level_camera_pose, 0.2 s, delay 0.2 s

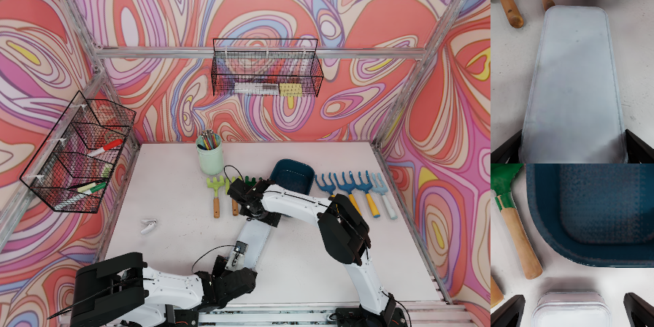R 64 844 460, 16 92 34, 92 -1 -40, 96. L -19 870 285, 29 68 67, 91 2 -41, 92. Camera 899, 0 77 64, 100 0 0
R516711365516592534592499460096 L495718321529568567591502459092

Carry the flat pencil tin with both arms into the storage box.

R514717360517593534591498458096 L495718321530568567591501459051
